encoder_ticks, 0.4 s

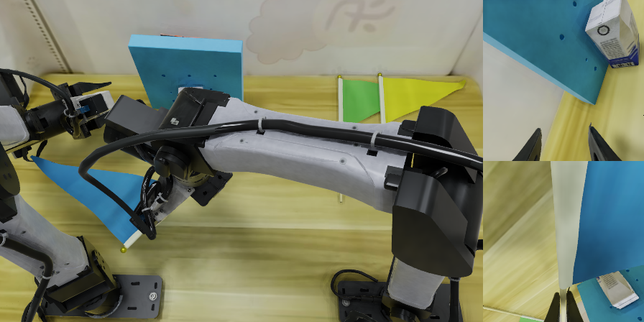R joints 68 104 87 -62 13 -73, 177 88 127, 27 8 -96, 61 76 23, 5. L joints 29 97 39 3 65 96, 355 274 91, 66 -67 -35, -68 -34 -65, 42. Camera -83 -1 720, 44 3 -90, 3 -100 -2
2824,3235,3036,1338,2201,1217,5,2381,3155,2496,2083,2791,3135,42

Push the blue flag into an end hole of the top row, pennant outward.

2799,3452,3397,1205,2168,838,0,2381,3155,2496,2083,2791,3135,42
